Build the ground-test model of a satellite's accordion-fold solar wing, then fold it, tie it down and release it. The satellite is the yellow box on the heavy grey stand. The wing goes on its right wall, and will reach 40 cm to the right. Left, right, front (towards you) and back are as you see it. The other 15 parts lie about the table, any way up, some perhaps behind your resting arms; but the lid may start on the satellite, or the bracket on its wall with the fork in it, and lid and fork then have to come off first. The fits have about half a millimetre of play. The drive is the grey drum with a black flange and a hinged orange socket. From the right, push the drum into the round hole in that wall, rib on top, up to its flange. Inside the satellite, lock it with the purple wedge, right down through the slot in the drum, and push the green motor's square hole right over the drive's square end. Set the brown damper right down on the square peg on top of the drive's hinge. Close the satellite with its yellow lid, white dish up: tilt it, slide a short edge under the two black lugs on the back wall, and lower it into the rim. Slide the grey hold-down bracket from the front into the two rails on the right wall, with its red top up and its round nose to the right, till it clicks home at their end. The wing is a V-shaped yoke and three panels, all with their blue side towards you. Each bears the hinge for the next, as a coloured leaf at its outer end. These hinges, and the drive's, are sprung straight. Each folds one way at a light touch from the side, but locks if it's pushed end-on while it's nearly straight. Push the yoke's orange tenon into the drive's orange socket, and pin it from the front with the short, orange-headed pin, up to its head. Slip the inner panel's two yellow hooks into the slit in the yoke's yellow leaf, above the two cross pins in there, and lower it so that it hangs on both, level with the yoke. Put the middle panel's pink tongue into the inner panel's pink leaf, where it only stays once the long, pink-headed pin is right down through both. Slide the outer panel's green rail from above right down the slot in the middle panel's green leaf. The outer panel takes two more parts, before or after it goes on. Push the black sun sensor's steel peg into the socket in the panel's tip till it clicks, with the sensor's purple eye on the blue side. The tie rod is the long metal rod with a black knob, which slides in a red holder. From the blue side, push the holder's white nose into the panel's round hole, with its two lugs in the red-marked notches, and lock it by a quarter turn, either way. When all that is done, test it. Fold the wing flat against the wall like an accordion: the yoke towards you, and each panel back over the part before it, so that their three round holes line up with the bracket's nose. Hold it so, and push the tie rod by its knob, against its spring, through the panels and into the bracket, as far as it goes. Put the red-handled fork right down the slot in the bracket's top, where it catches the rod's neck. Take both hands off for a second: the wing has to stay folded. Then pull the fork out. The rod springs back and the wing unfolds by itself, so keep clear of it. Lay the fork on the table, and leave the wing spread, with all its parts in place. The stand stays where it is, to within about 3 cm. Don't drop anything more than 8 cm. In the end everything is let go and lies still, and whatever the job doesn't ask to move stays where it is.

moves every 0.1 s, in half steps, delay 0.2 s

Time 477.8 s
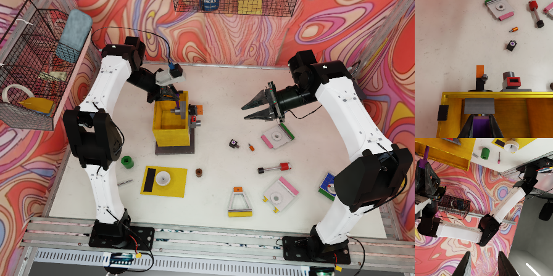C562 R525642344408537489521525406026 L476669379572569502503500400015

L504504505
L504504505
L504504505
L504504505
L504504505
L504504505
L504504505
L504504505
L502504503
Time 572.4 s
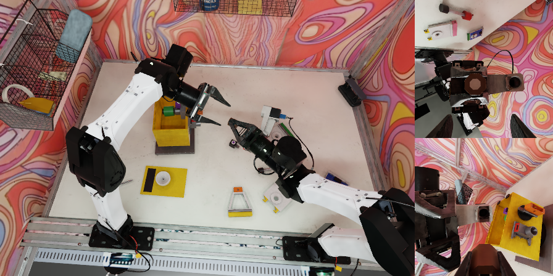C562 R518656348430497571529590532023 L514647348586545476545454577058

R498456484513494511490 L500500490492502496500
R498460484512494509490 L499500488492502496500
R499472488508496507490 L499500488492502496500
R498488491502496503490 L500502490493502498500
R496500495 L498502491493502498500
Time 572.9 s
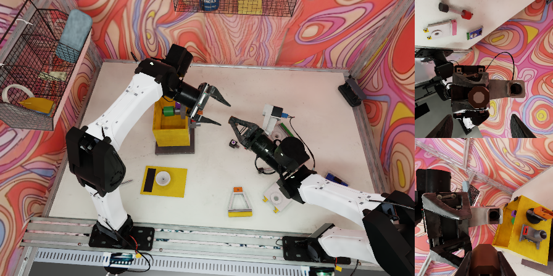C562 R518651347429491570525590537023 L514647348586545476545454577058

R498502497 L498502491494502499500
L498502491494502499500
L498502491494502499500
L498502491494502499500
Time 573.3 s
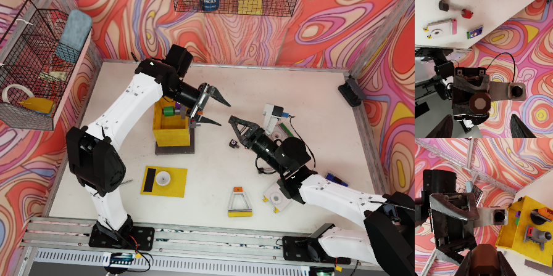C562 R518650346429490569524589538023 L514647347586544476545454577058

L498502491494502499500
L498502491
L498502494
L499504496
L499504496
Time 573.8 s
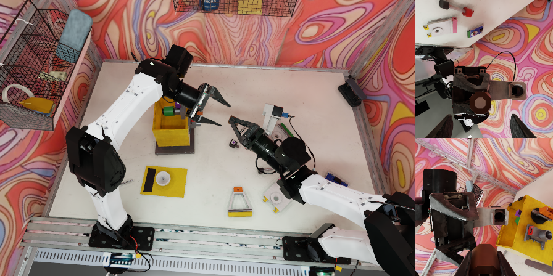C562 R518650346428490569524590538023 L514647347586544475545455577058

L499504498
L499504498
hold
hold
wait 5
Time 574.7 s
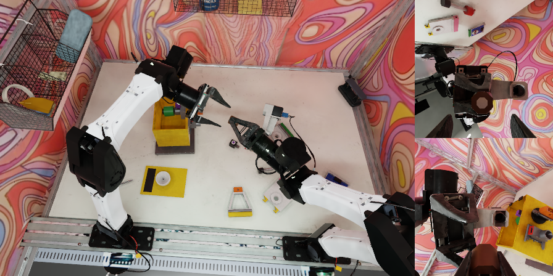C562 R518650346428490569524590538023 L514647346586543474545456578058

hold
L510502497
L518504494
L525506494
L525504497
L520500503504496499500
L516498505506496501500
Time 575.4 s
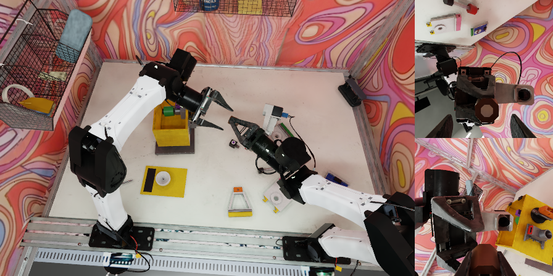C562 R518650346428490569524590537023 L516649344586543472547458578058

L516496505507496500500
L512494506507496500500
L511496504506494501500
L509496506506494501500
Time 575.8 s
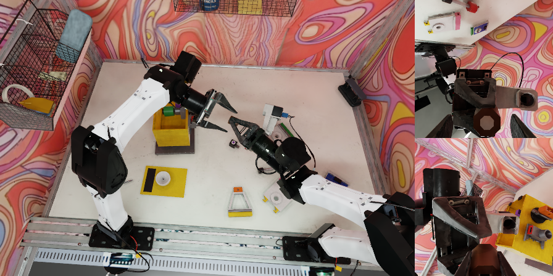C562 R518650346428490569524590537023 L519650344586542471547458578058

L508494507508494501500
L505488506510496500500
L503486508510496500500
L500486507508496501500
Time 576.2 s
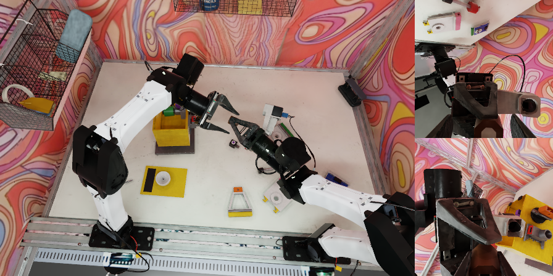C562 R518650346428490569524590537023 L520652344586542471547459579058

L500486507508496501500
L500486507508496501500
L500486507508496501500
L500486507508496501500
L501484504507496500500
L501484504509498498500
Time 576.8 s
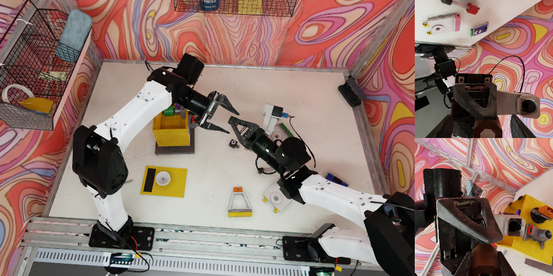C562 R518650346428490569524590537023 L520652344586543472547459579058

L502484503506498498500
L502490503
L502492503
L502492503
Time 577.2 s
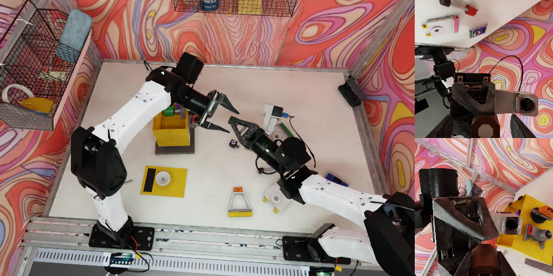C562 R518650346428490569524590537023 L520651344586544473546458578058

L502492503
L501492502
L501492502
L501492502
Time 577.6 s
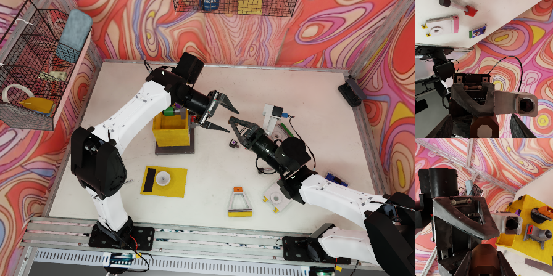C562 R518650346428490569524590537023 L520651344586544474546458578058

L501492502
L501494502
L500494500
hold
hold
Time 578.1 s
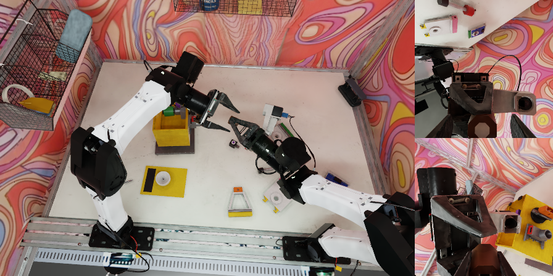C562 R518650346428490569524590537023 L521650344586544474545457578058

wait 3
L500498500502500499460
L500498500502500499460
L501500502502500499461
L501500502500500500475
L501502502499500498475
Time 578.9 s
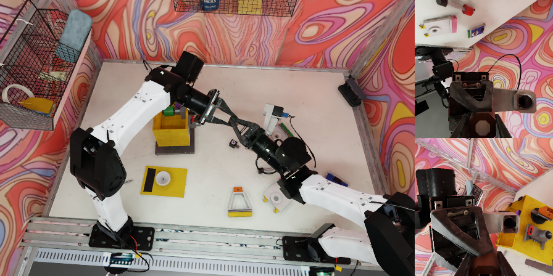C562 R518650346428490569524590537023 L521650344586544475545456578026

L498502501499500498476
L500502500
hold
hold
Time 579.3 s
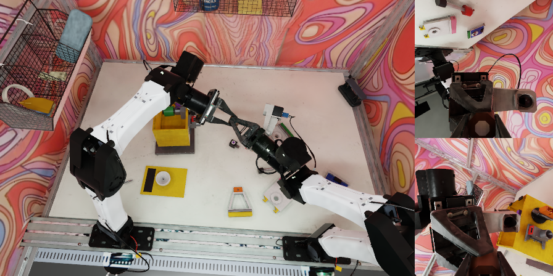C562 R518650346428490569523590537023 L521650344586544475546455577025

hold
R499502498502500499514
R500502500502500499514
R500502500502500499512 L500502500496498501478
L499504498497500500478
L499504498498502501478
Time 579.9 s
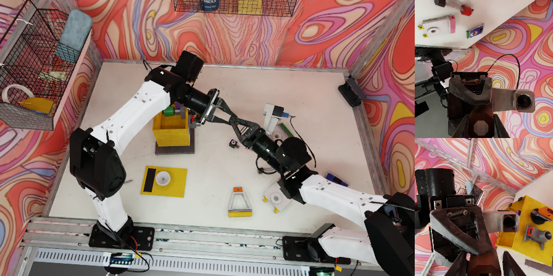C562 R518650346428490569524589538035 L521650345586544475545455577023

L499504498
L499504498
L499504498
L499504498
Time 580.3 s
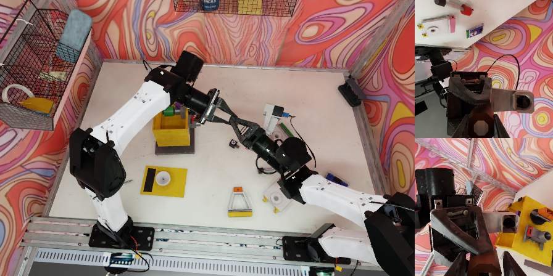C562 R518650346429490569524589538036 L521650345586544475544456578023

hold
hold
hold
L501504502
L501506502
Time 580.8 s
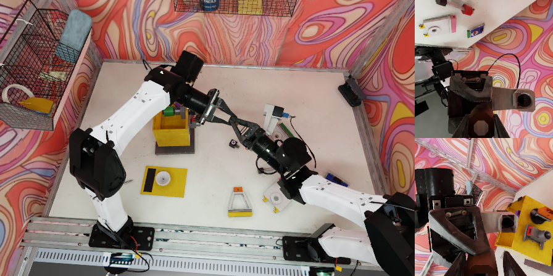C562 R518650346428490569524589538036 L520649344586544475545456577023

L501506502
L501506502
L501506502
L501506502
L501506502
R508502491 L501506504
R519504481 L498506507497498500490
R529500469 L499504506
R536488464
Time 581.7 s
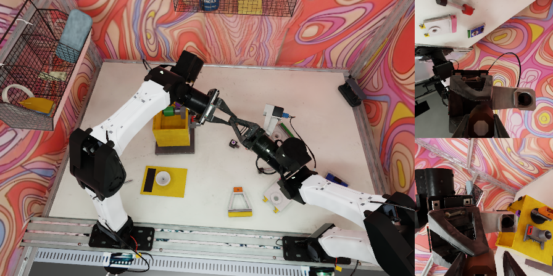C562 R519651346428490569524590537036 L520650344586544474546456577023

R530474470 L500508510508498504490
R521472482 L501518514516498508490
R513478491 L497530527529498516490
R508482497 L494540536539496523490
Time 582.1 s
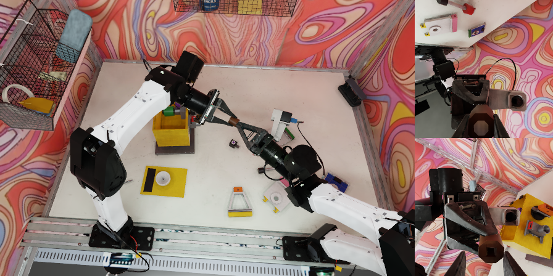C562 R523648341428488569522589539036 L520650344586544474546456577023

R504486502 L489544546546498528490
R502482503 L486548545548498532490
R502478503 L482548546549500533490
R504476502 L479550545549500536490
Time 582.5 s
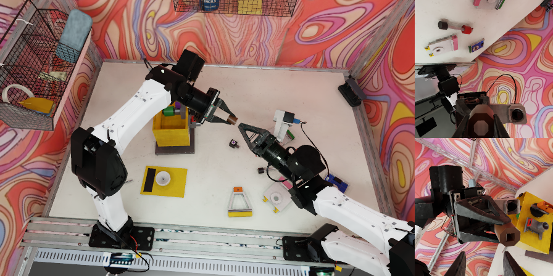C562 R524648339428491569524590537036 L520653348582554483549448569023

R504474502 L476548548547502537490
R504472502 L472544550547502537490
R504472502 L468542551547504540490
R504472502 L464540552548504542490
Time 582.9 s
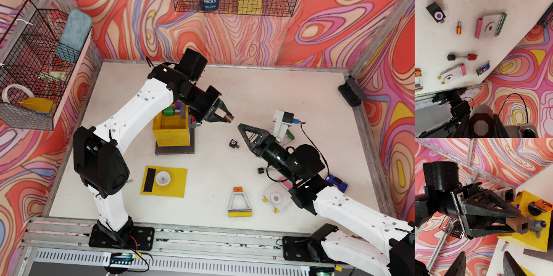C562 R524649339428492569524590536036 L517659354574568495558441557023

R504472502 L462534553546504543490
R504474502 L460532550546506543490
R502484503 L458528551545506544490
R501496502 L455524550544506547490
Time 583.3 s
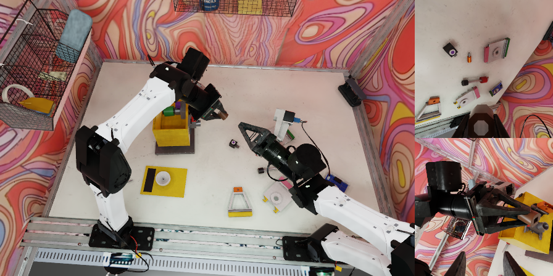C562 R524646340428491569524590537036 L513664360561578508569442542023

L455520550543508548490
L452516550541508549490
L450512550538508549490
L447510549540508550490
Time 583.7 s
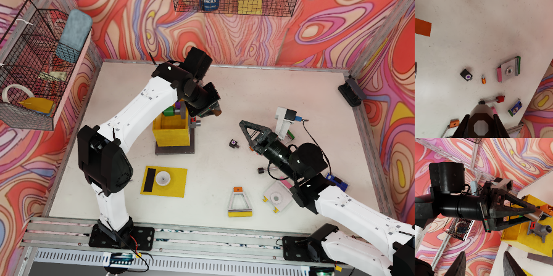C562 R524645340428490569523590538036 L508666365547586520581449528023

L446506548538508552490
L446504545536510553490
L446498545534510552490
L446494545534508552490
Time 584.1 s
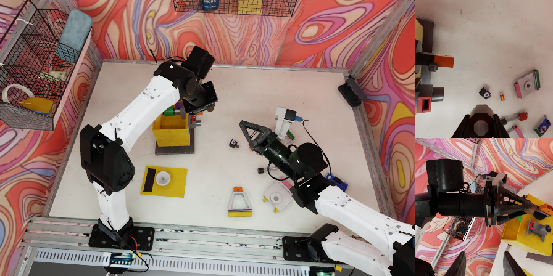C562 R524645340428490569524590537036 L502667370531589532591462516023

L448494541530506550490
L452494536527506547490
L458496531524504542490
L460498527522504536490
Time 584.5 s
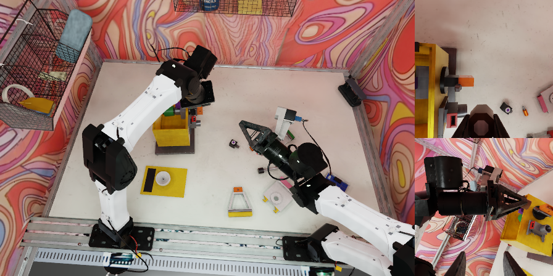C562 R524645340428490569524590538036 L497667375516589542598480506023

L469506523517500530490
L476514518514500522490
L482522516510498517490
L485518513509498513490
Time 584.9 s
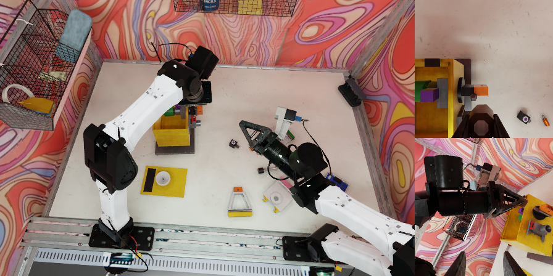C562 R524645340428490569524590538036 L493667377506588548600493502023

L489512516512496509490
L491512514512496509490
L491512514510496507490
L491504514510496507490
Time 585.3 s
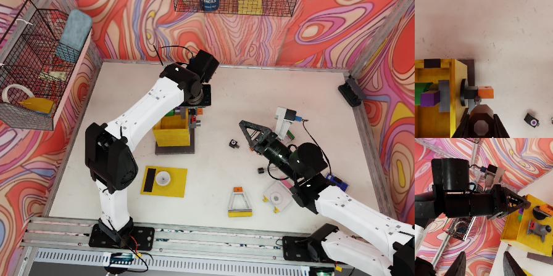C562 R524645340428490569523590538036 L492671378503588547600496500023

L491500514512496506490
L489498513510496507490
L490498510510494507490
L490496510510494507490
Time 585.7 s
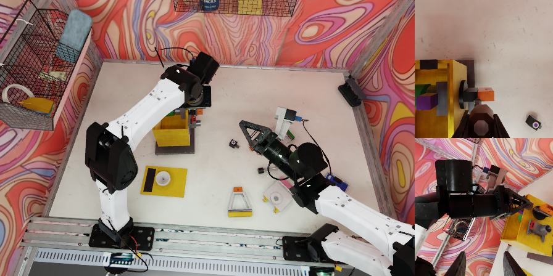C562 R524645340428490569523590538036 L492672378503588548600496500023

L490496510510494507490
L490496510509494506490
L490496510509494506490
L490496510509494506490
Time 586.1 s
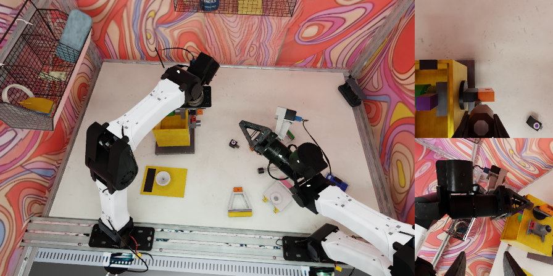C562 R524645340428490569523590538036 L492672378503588548600497500023

L490496510509494506490
L490496510509494506490
L490496510509494506490
L490496507509496506490
L492496506505496504490
L495494504
L497490502
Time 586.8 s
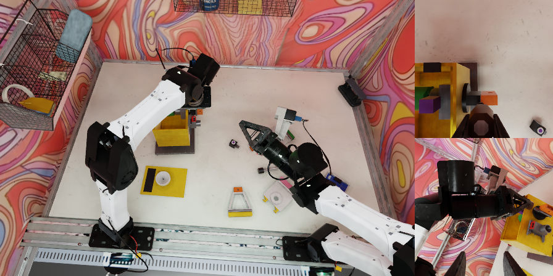C562 R524645340428490569523590538036 L491673379500587550600499501023

L497490502
L498490501
L498490501
L498490501
L498490501
L498490501
L500490503
L500490503
L498490501
L498490501
L500490503
L500490503
L498490501
L498490501
L500490503
L500490503
L498490501
L500490503
L500490503
L498490501
L500490503
L498490501
L498490501
L500490503
L498490501
L498490501
L500490503
L498490501
L498490501
L500490503
L500490503
L500490503
L500490503
L500490503
L498490501
L501490502
L500492500
L500492500
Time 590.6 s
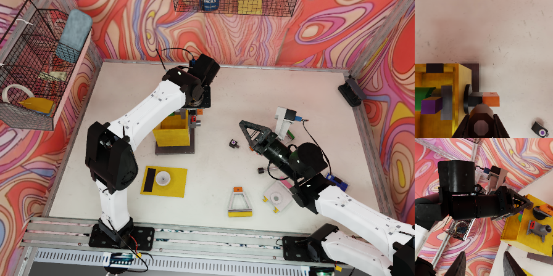C562 R524645340428490569523590538036 L491673379499586551600500502023

L500494500
L500494500
L500494500
L500494500
L500494500
L499496498
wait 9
L499502498
L499508498
L499514498
L500518500
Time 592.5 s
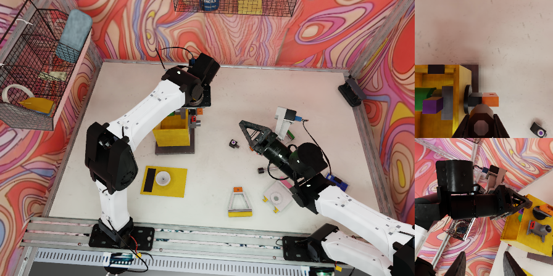C562 R524645340428490569523590538036 L491672379499586551600499502023

L503516500
L504514502
L502514503
L504512502
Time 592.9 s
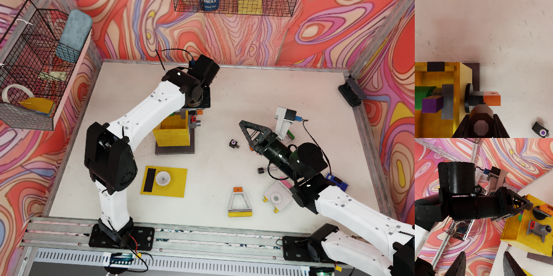C562 R524645340428490569523590538036 L490673379499586551600500502023

L504510502
L504508502
L504508502
L504506502
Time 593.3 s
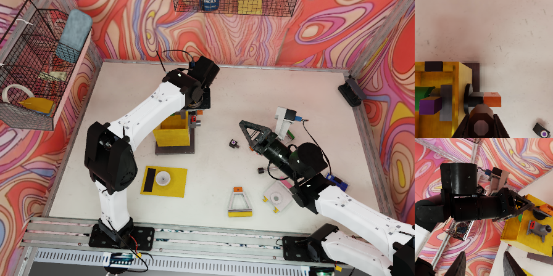C562 R524645340428490569523590538036 L490674379499586551600500503023

L502506503
L503506500
L503506500
L503506500
L501506502
L503506500
L503506500
L503506500
L503506500
L503506500
L504504502
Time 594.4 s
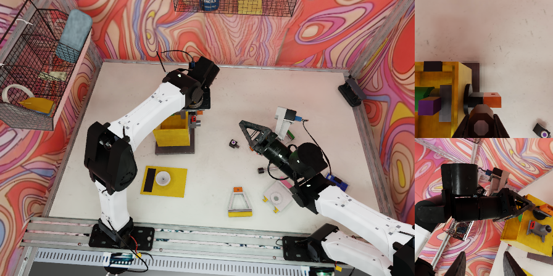C562 R524645340428490569523590538036 L490675379499586551600500503023

hold
hold
hold
hold
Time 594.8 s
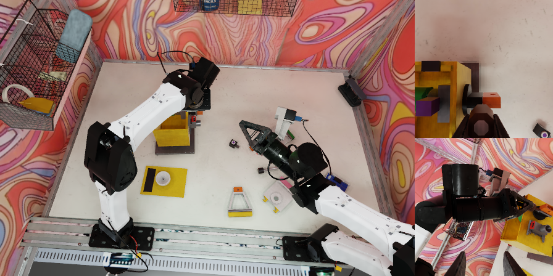C562 R524645340428490569523590538036 L491675379499586551600499502023

L498502504
L495502504
L495506504
L495508504
L495510504497500500490
L497510502
L497512502
L498514501
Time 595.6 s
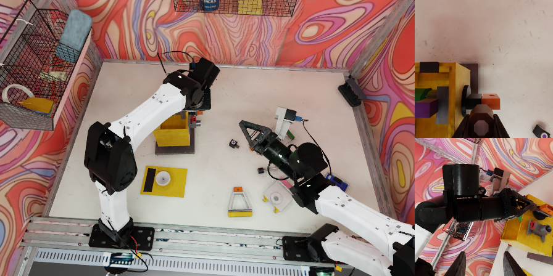C562 R524645340428490569523590538036 L491675379499586551600499502023

L497516500
L497514500
L498512501
L498508501
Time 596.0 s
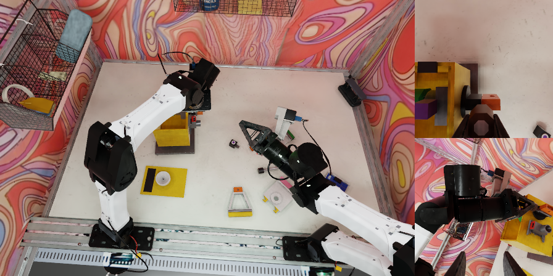C562 R524645340428490569523590538036 L491676379499586551600499502023

L498508501
L498508501
L498508501
L497508500
L497508500
L497508500
L498508501
L498508501
L497508500
L497506500
L498508501
L497506500
L496506498
L495508496
L495512496
L496510498
L497508500
